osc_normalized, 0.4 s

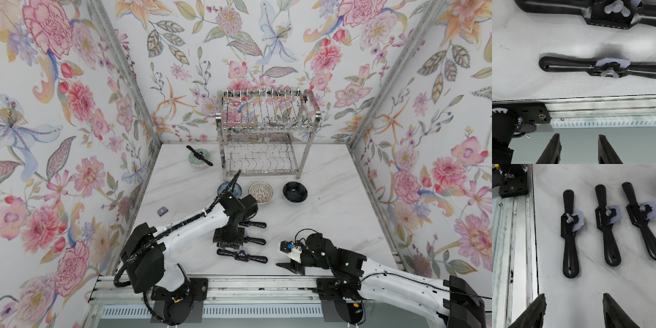R 95 -64 74, 18 79 -58, 98 -22 -1, 51. L 114 122 118, -22 3 -98, -11 -99 -1, 35. Camera -113 69 887, 62 -1 -78, 0 -100 1

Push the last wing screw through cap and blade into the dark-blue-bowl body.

[-0.020, -0.034, -0.083, -0.073, 0.043, -0.015, -0.11, 0.005, -0.002, -0.008, 0.004, 0.005, -0.003, 0.28]
